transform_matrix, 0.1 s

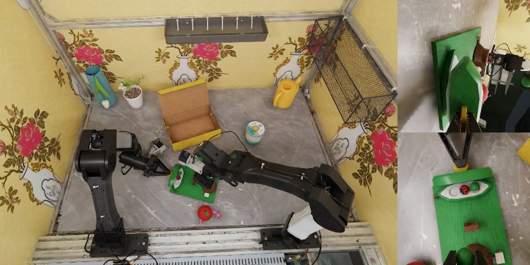R 212 20 119, 21 48 -85, 90 -44 -2, 16. L 262 143 44, -27 -90 -34, -10 -33 94, 4. Camera -122 11 919, 55 0 -84, -3 -100 -2
right matrix: 0.384 0.899 0.211 0.212 0.760 -0.438 0.480 0.020 0.524 -0.024 -0.851 0.119; gripper: 0.016
left matrix: 0.957 -0.096 -0.273 0.262 -0.290 -0.326 -0.900 0.143 -0.002 0.940 -0.340 0.044; gripper: 0.004

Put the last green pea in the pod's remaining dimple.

right matrix: 0.266 0.948 0.176 0.216 0.794 -0.319 0.518 0.055 0.547 0.002 -0.837 0.112; gripper: 0.011
left matrix: 0.957 -0.096 -0.274 0.262 -0.290 -0.326 -0.900 0.143 -0.003 0.941 -0.340 0.044; gripper: 0.000
